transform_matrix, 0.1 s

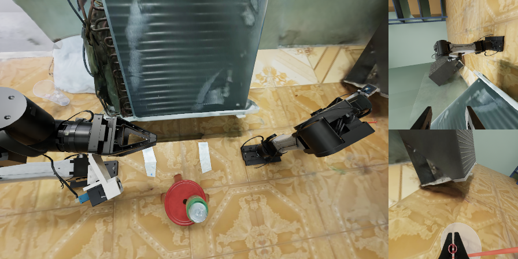R 129 -759 190, 29 -94 -18, -89 -33 30, 5. L 2 66 404, -10 -98 -20, 12 19 -98, 42. Camera -82 7 696, 32 -11 -94, -12 -99 7
right matrix: 0.343 -0.895 0.286 0.129 -0.074 -0.330 -0.941 -0.759 0.936 0.302 -0.180 0.190; gripper: 0.005
left matrix: -0.988 0.118 -0.098 0.002 0.119 0.186 -0.975 0.066 -0.097 -0.975 -0.198 0.404; gripper: 0.042

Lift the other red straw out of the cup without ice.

right matrix: 0.351 -0.892 0.283 0.130 -0.090 -0.333 -0.939 -0.753 0.932 0.304 -0.197 0.238; gripper: 0.000
left matrix: -0.988 0.119 -0.098 0.001 0.119 0.185 -0.975 0.066 -0.098 -0.975 -0.197 0.404
